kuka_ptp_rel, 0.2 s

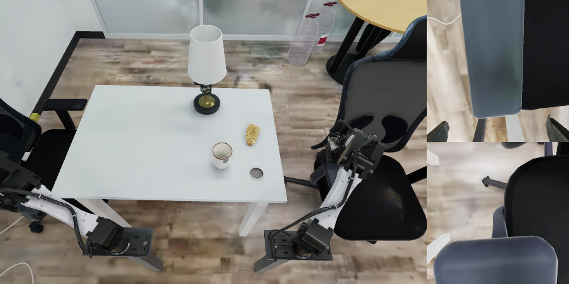R joints -34 156 107 -29 -7 -31, 443 -586 -156, 26 -1 -97, -4 -100 0, 67. L joints 68 142 99 -36 -3 -15, 179 774 -80, 2 21 -98, 99 -12 0, 91. Camera -155 3 883, 55 -1 -83, 2 -100 2

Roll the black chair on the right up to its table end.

R: PTP_REL {A1 2.51, A2 0.38, A3 0.75, A4 0.08, A5 1.87, A6 10.10}
R: GRIP(25.9)
L: GRIP(91.8)
